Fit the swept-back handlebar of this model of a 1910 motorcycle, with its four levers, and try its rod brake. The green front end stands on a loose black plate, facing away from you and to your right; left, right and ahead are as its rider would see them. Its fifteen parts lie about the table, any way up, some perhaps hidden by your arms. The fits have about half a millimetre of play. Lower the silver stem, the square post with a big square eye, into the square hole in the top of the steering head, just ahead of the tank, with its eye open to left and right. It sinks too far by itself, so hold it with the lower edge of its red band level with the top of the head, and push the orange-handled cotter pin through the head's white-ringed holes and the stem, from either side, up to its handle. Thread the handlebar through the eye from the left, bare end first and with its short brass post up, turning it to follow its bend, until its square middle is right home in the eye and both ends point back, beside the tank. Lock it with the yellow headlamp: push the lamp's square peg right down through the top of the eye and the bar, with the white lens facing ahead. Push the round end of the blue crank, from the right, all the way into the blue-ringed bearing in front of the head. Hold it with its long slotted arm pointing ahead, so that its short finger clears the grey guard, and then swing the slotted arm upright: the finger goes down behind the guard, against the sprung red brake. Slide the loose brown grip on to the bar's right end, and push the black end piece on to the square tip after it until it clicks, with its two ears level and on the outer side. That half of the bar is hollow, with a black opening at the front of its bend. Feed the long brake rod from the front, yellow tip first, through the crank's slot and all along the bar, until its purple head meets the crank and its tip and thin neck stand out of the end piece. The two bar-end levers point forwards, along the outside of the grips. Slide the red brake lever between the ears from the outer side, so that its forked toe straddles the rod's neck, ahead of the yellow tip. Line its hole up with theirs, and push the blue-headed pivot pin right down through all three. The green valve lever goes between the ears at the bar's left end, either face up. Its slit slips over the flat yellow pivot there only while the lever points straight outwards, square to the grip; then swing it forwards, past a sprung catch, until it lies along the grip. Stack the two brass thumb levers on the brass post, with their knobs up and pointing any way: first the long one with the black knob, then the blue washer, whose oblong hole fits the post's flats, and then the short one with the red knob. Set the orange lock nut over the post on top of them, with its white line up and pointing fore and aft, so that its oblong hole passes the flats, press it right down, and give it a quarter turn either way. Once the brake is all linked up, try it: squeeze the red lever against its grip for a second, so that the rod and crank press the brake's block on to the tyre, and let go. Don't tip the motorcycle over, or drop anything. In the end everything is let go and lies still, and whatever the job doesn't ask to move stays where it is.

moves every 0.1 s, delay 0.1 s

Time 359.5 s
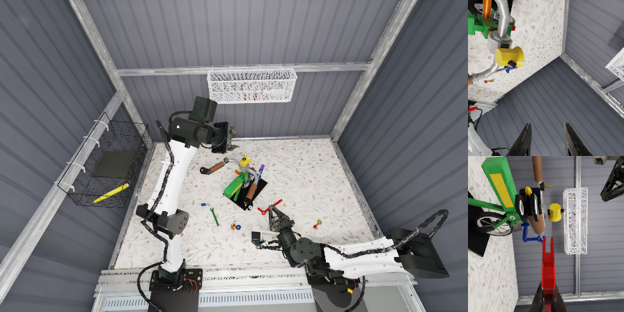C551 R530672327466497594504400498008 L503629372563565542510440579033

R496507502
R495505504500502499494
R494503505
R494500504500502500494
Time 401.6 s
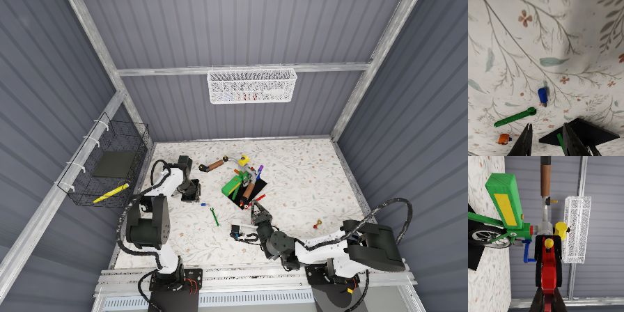C551 R515675334471495596497400494008 L457712358522597506506493600032

L501509495495495498500
L501510493494496498500
L502511491494496498500
L502512490493496498500
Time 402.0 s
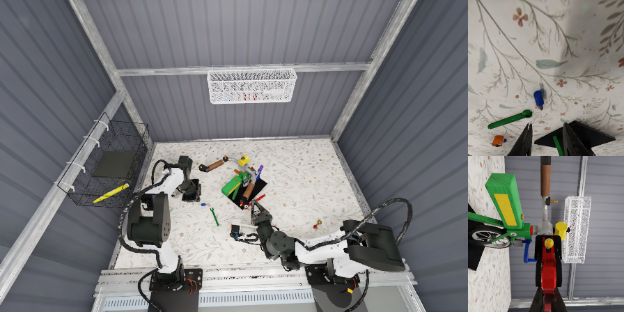C551 R515675334471495596497400494008 L457713359522597506505493600032

L501510489494496498500
L501508489494497499500
L501507488494497499500
L501506489494497499500
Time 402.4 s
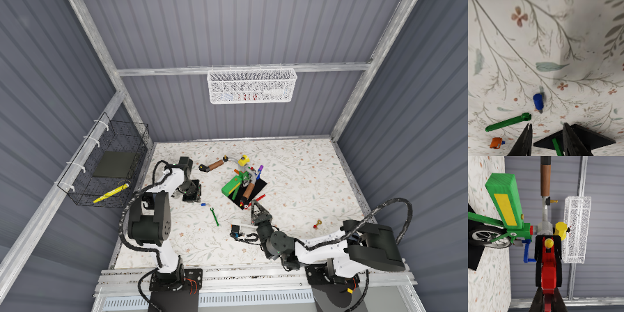C551 R515675334471495596497400494008 L457715359523597506504494600032

L500506489494497499500
L500506489494497499500
L500505489495498499500
L501503491496499499500
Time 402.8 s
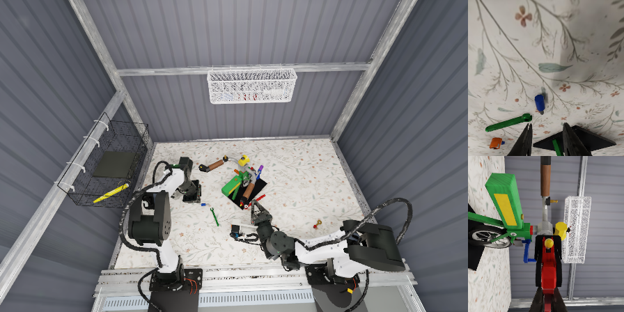C551 R515675334471495596497400494008 L457716358523597504502496600032

L501501495
L500500497
hold
hold
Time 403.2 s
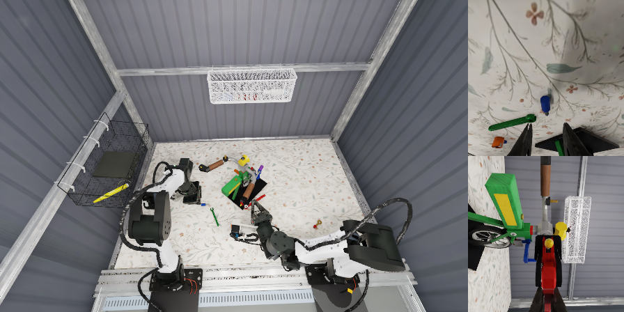C551 R515675334471495596497400494008 L457716357524597502501497600032

hold
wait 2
L501504502500497500500
L503509504501494501500
L505514503501493501500
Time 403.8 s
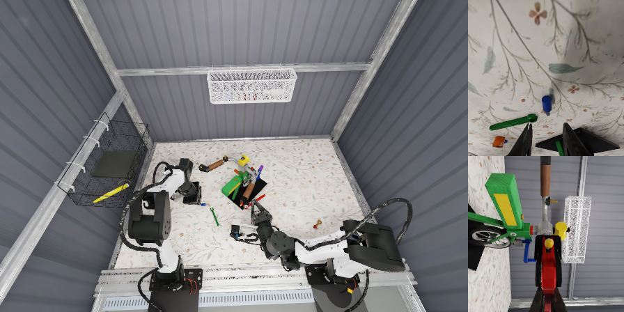C551 R515675334471495596497400494008 L457717356524597501499499600032

L507516503501494501500
L506510505502496501500
L504509507503498501500
L503508507503499501500
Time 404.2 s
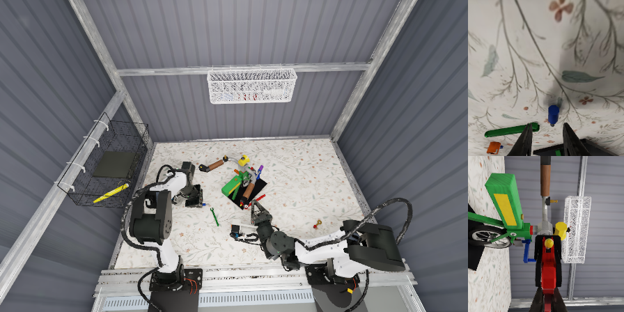C551 R515675334471495596497400494008 L459721355524597501494500600032

L503510506
L503510504
L503510504
L502507505
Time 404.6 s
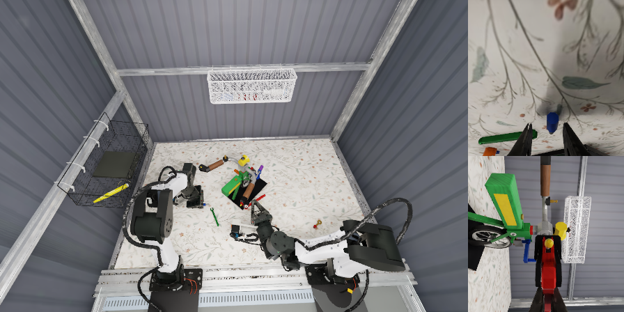C551 R515675334471495596497400494008 L459724355524597501494501600032

L502506505
L502506504
L502505503
L502503503
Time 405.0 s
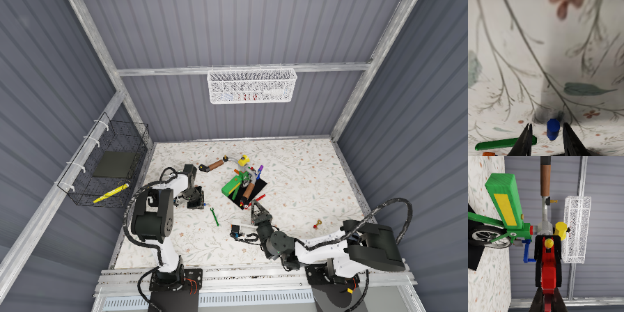C551 R515675334471495596497400494008 L460725355524597501494500600032

L501501505
L501501505
L501501505
L501501505
L501501505
L501501504
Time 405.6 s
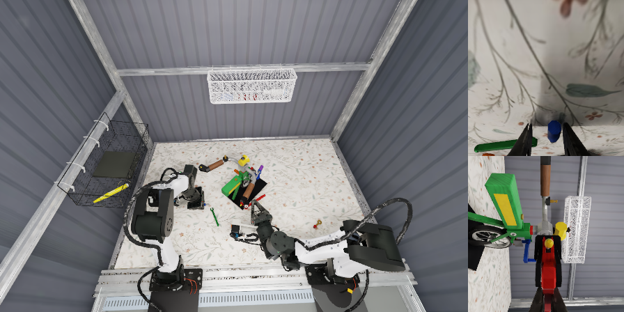C551 R515675334471495596497400494008 L460726356524597502494499600032

L499501502
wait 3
L500501501
L501501502499500500500
L501501502
L501501502
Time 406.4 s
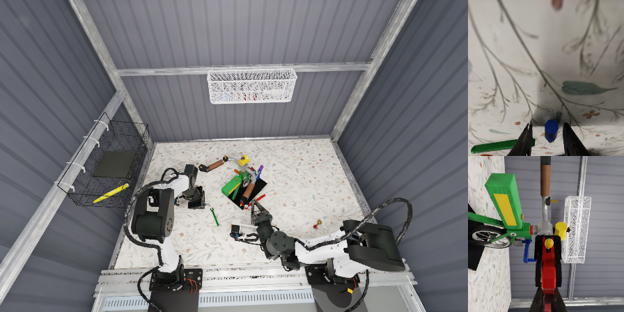C551 R515675334471495596497400494008 L460726356523597503494499600032

hold
hold
L501501500499500500468
L501501500499500500468
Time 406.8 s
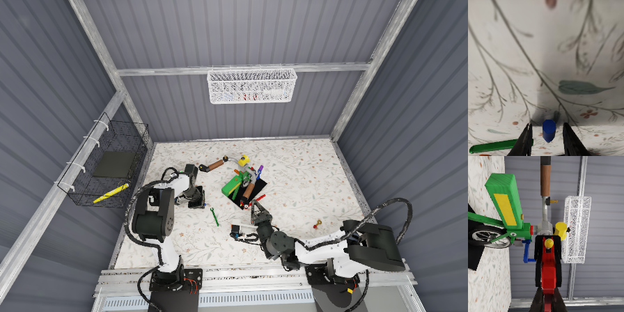C551 R515675334471495596497400494008 L461726357523597503494499600013

L500501498499500501488
L500501497499500501490
L500501497499500500490
L500501497499500500490
L500501497
L500501497
L500501497
L500501497
L500501497
L500501498
L500501497
L500501497
L500501498
L500501498
L500501498
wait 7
L497495493499501500490
L493489488498501500490
L490483485
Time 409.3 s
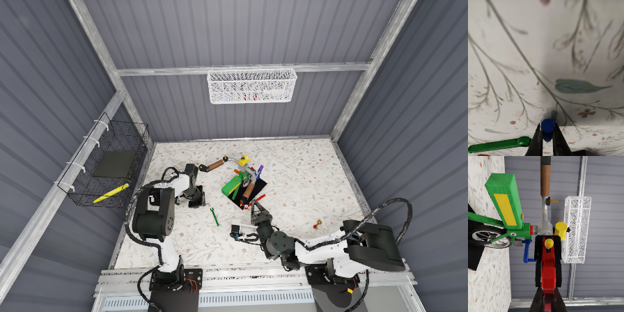C551 R515675334471495596498400494008 L461726357523597503494499600011

L487477483
L489472493501499500490
L491468507506498499490
L498474517508499498490
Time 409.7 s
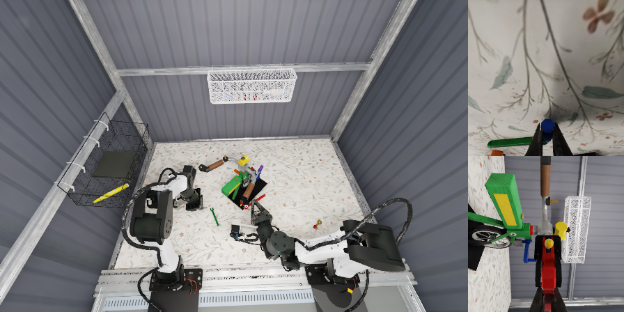C551 R515675334471495596498400494008 L458724351522598497493504600011

L501480524508499498490
L503484526508500498490
L504488524507500498490
L503493518505500498490
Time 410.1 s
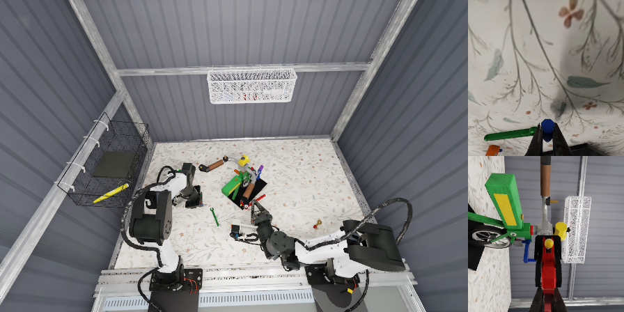C551 R515675334471495596498400494008 L458722355522598500493502600011

L502494515505499498490
L502495515505499498490
L503495514505500498490
L503496513505500498490
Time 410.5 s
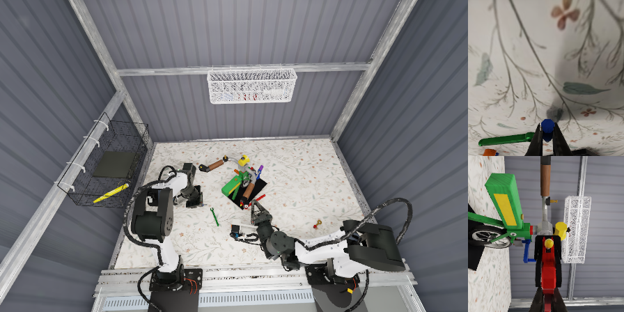C551 R515675334471495596498400494008 L458724355522598499493502600011

L502494512505500498490
L502492511505499498490
L501491510505499498490
L501491509504499498490
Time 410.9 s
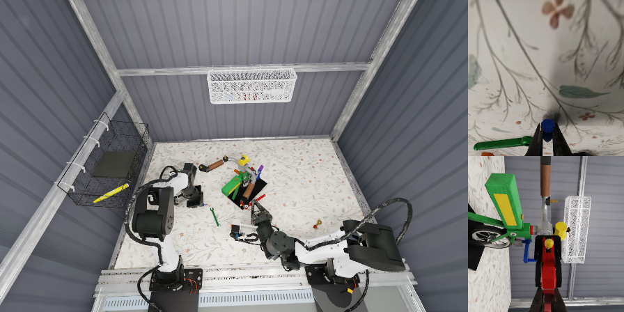C551 R515675334471495596498400494008 L459725356522598500493502600011

L501491508504500498490
L501491508504500498490
L501491508504500498490
L502491508504500498490
L502491507503500499490
L502491507503500499490
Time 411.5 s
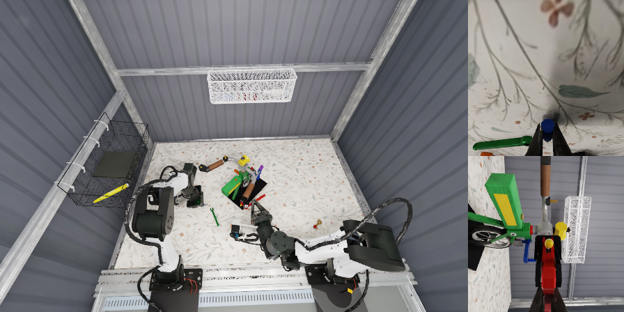C551 R515675334471495596498400494008 L459725357523597500493501600011

L501492505
L500495502
L500497501
hold
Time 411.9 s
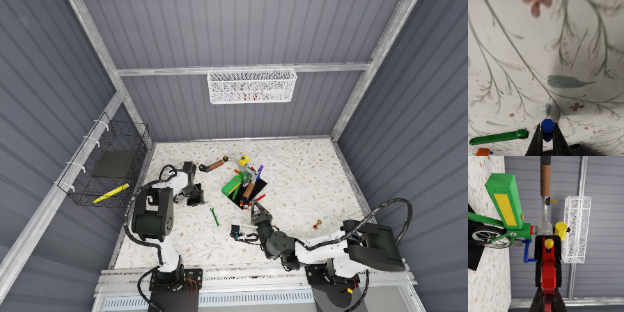C551 R515675334471495596498400494008 L459723358523597503493499600011

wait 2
L500502500
L500504500
L500505500
L500507500
L500509499
L500510498
L500510497
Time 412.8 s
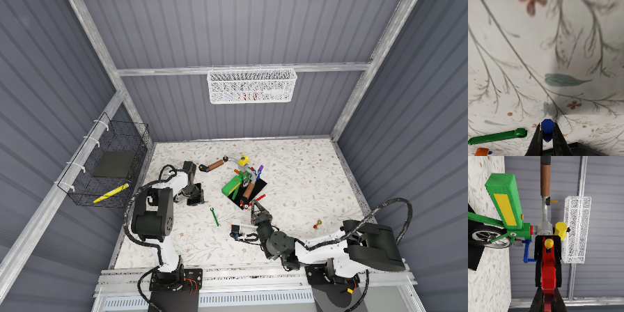C551 R515675334471495596498400494008 L459723359524597504493497600011

L500510496
L499510494
L499510494
L499510494
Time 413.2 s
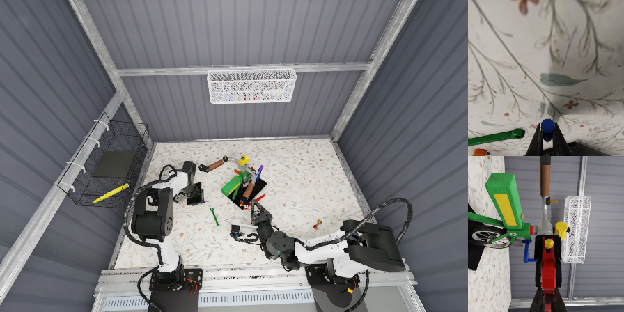C551 R515675334471495596498400494008 L459723359524597505493497600011

L500508495
L500506497
L500503498
hold
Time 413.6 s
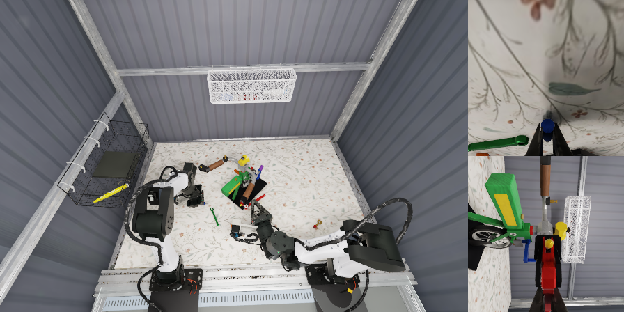C551 R515675334471495596498400494008 L459725358523597503493499600011

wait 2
L500500500500500500520
L500500500500500500520
L500500500500500500516
hold
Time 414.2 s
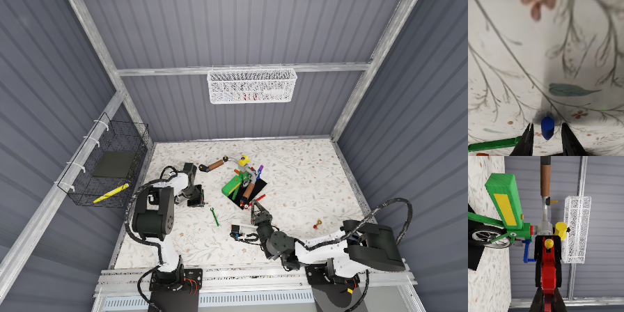C551 R515675334471495596498400494008 L459725358523597503493499600029

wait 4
L498495498499500500500
L497491495498501500500
L495484495
L494478496
L493468503502500500500
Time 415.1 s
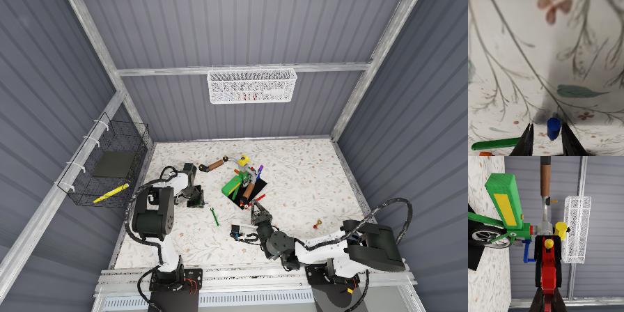C551 R515675334471495596498400494008 L459725356523597499492503600029

L493461508505500500500
L497466508505501499507
L500476504504502500507
L501486500502502500500
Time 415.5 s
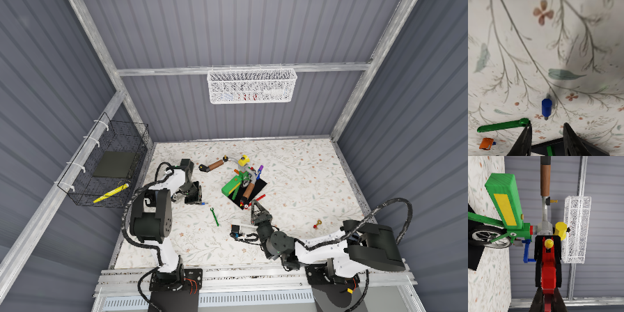C551 R515675334471495596498400494008 L457718358523597502491500600036

L501489500502502500500
L500489502503502500500
L500489502503502500500
L500489502503502500500
L500489502503502500500
L500489502503502500500
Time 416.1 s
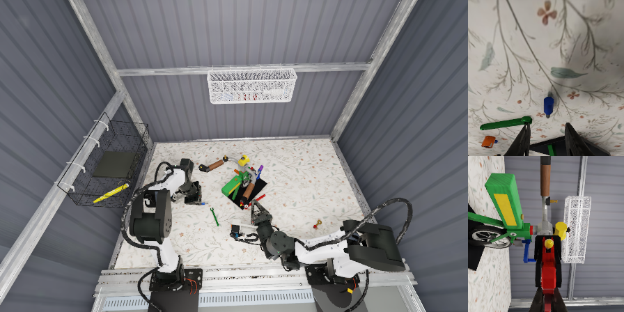C551 R515675334471495596498400494008 L457717357523597501492501600036

L500491503503501500500
L500494503
L500498502
hold
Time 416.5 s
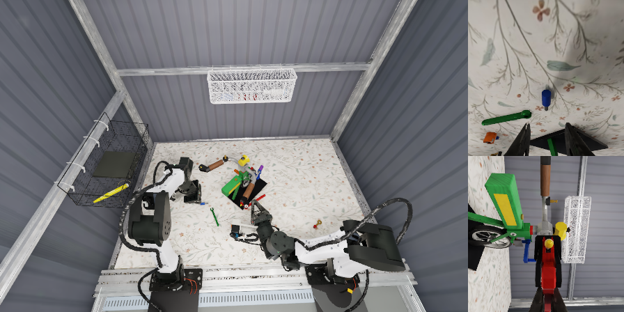C551 R515675334471495596498400494008 L457715358523597503493498600036

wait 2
L501507502
L503513504501500500500
L504519503
L505524500
L505523496
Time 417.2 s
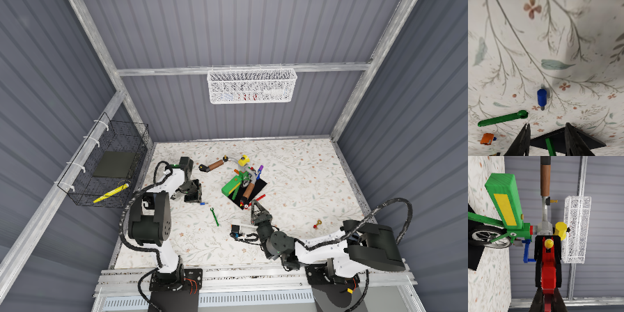C551 R515675334471495596498400494008 L458716359524597506494496600036

L504523496
L503522498497499500500
L503522497497498500500
L503522496496498500500
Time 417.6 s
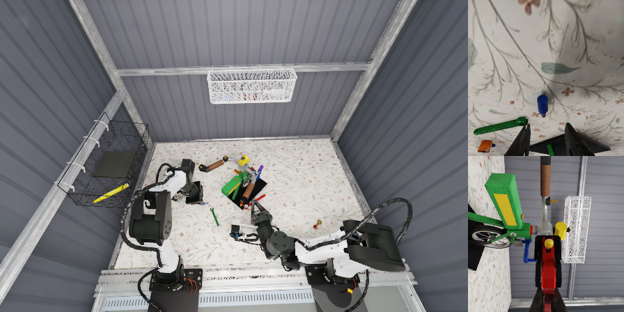C551 R515675334471495596498400494008 L459719359524597506494495600036

L504522495496498500500
L503519496497498500500
L502519494496498500500
L502518494496498501500
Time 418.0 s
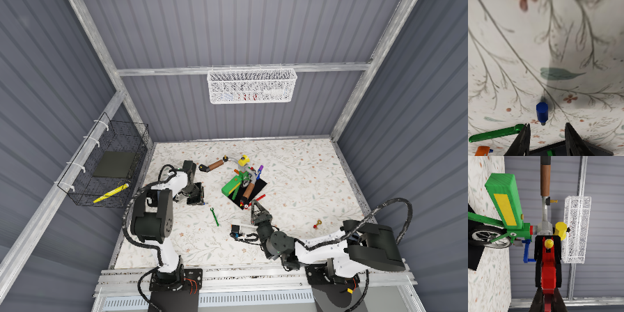C551 R515675334471495596498400494008 L460722359524597505495496600036

L502517494496498500500
L501516494496498500500
L500514494496498501500
L500514494496498501500
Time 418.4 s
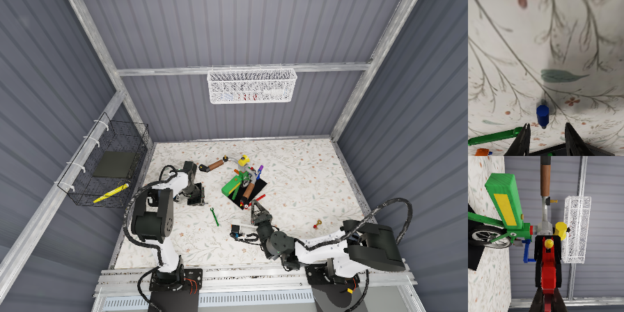C551 R515675334471495596498400494008 L460722359524597505495496600036

L500513494496498500500
L500514494496498500500
L500511494497498500500
L500507497
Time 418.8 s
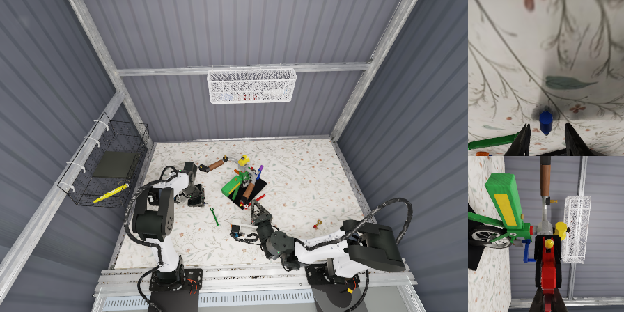C551 R515675334471495596498400494008 L460725358523597503494499600036

hold
hold
hold
L502501501
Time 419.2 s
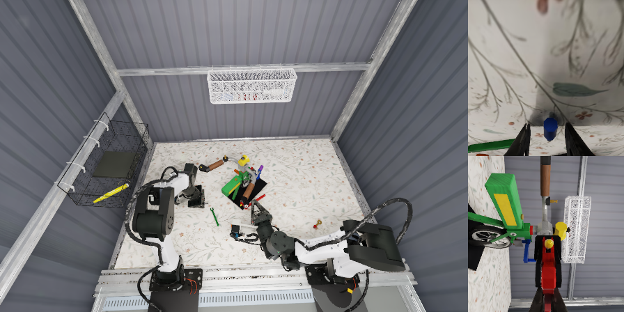C551 R515675334471495596498400494008 L460726358524597502493499600036

L503502501
L503502501
L503502500
L501502499
L501502499
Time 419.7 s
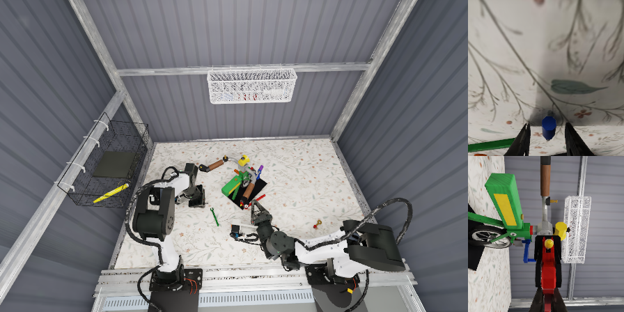C551 R515675334471495596498400494008 L461726358524597503492499600036

L500502499499501501464
L500502499499501501464
L500502499499501501486
L499502498499501501490
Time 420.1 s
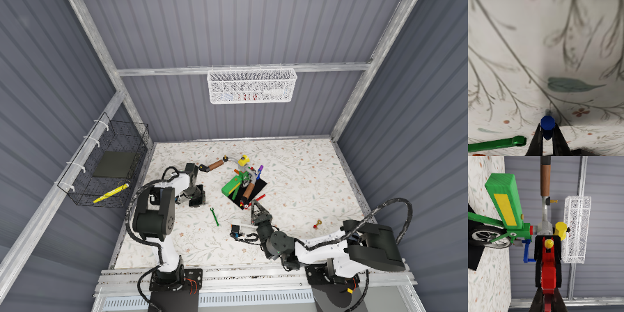C551 R515675334471495596498400494008 L461726358524597504493498600011

L499502498499500501490
L499502498499500501490
L499502498
L499501498
L499501498
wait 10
L497495499498501500490
L495490500497501500490
L493483504
L491477508499500500490
L492472517503498499490
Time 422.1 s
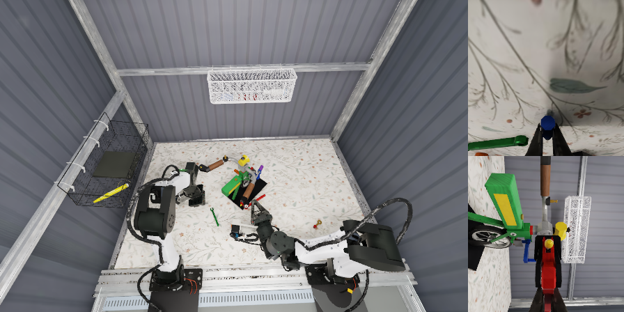C551 R515675334471495596498400494008 L460725358522597499493502600011

L493470524506495498490
L498480521506495498490
L503490516505496498490
L505496512503496498490
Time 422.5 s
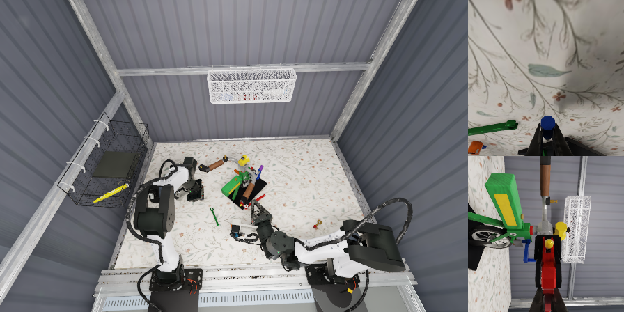C551 R515675334471495596498400494008 L459721362522597502491500600011

L504498511504496498490
L504498510504497498490
L503498509504497498490
L502500506503498498490
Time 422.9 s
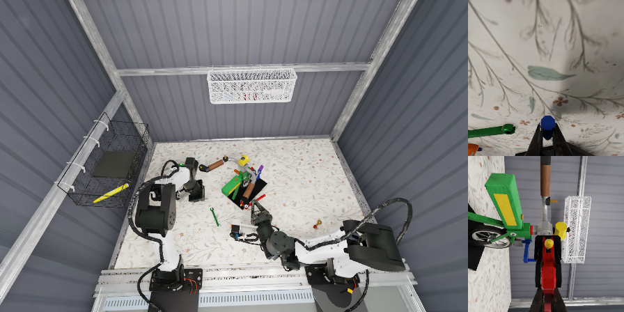C551 R515675334471495596498400494008 L460723363522597501489501599011

L501500505503498498490
L501497506503498498490
L501494508504498498490
L501493508504498498490
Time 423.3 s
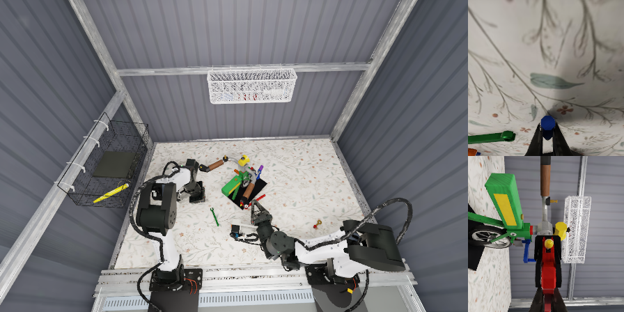C551 R515675334471495596498400494008 L460725362522597500489502599011

L501492508504499498490
L501492507504499498490
L501492507504499498490
L501492506504499498490
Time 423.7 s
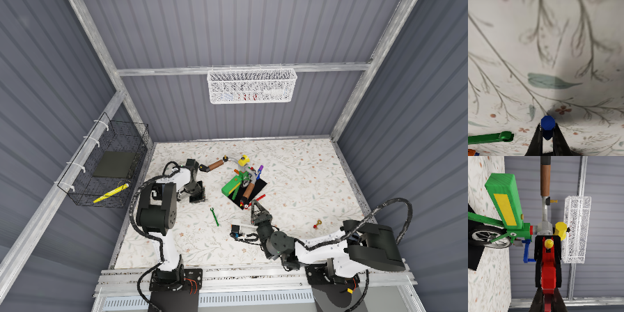C551 R515675334471495596498400494008 L460725363522597501488501599011

L501492505503499498490
L501493504503499498490
L502493503
L501493503
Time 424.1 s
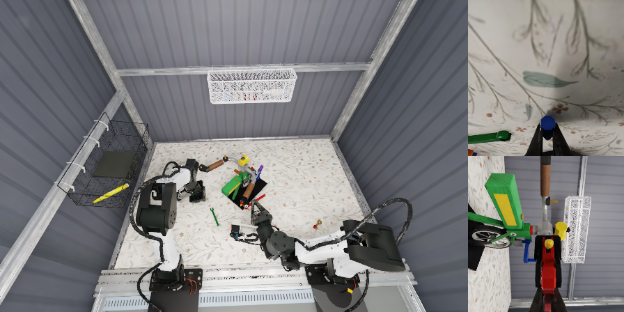C551 R515675334471495596498400494008 L461724363523597503488500599011

L501494502
L500497500
hold
hold
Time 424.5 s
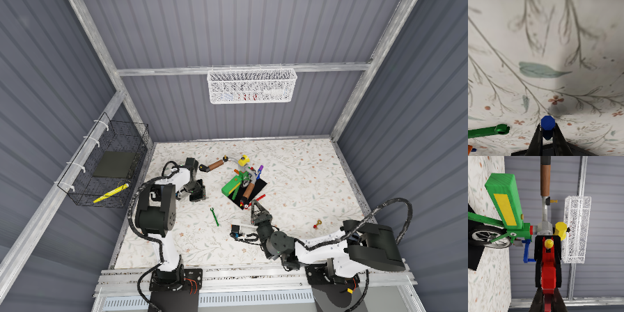C551 R515675334471495596498400494008 L461723364524597505488498599011

hold
L499503500
L499504500
L499505501
L499506501
L499507501
